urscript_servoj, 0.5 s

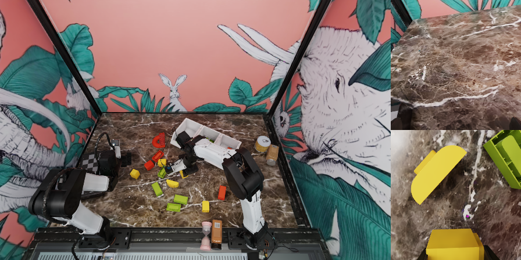R joints 40 115 84 -51 -16 -77, 285 -8 61, -7 30 -95, 89 45 8, 42. L joints -1 92 22 45 -13 7, 386 336 81, 88 21 -42, 14 -97 -20, 91. Camera -118 -61 887, 63 -1 -77, 0 -100 1
servoj([0.6903, 2.0023, 1.4703, -0.8857, -0.2773, -1.3427]) # right
rq_move(139) # right
servoj([-0.0101, 1.6047, 0.3813, 0.7924, -0.2252, 0.1235]) # left
rq_move(0) # left

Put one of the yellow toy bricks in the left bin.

servoj([0.6128, 2.0070, 1.6170, -0.9215, -0.1736, -1.2152]) # right
rq_move(255) # right
